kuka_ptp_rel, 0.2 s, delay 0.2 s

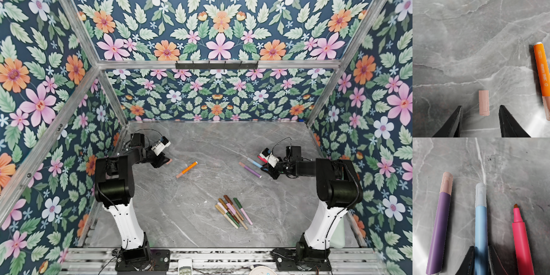R joints -4 112 53 -1 -35 -43, 412 -237 14, 45 54 -71, 76 -65 -1, 19. L joints 9 115 70 -18 36 47, 453 278 52, 44 -51 -73, -74 -67 2, 41. Camera -113 57 903, 64 1 -77, 0 -100 -1

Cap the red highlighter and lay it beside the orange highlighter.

R: PTP_REL {A1 -0.01, A2 0.12, A3 0.08, A4 0.19, A5 0.34, A6 0.20}
R: GRIP(41.8)
L: PTP_REL {A1 -0.01, A2 0.08, A3 -0.03, A4 0.17, A5 0.23, A6 0.01}
L: GRIP(41.6)
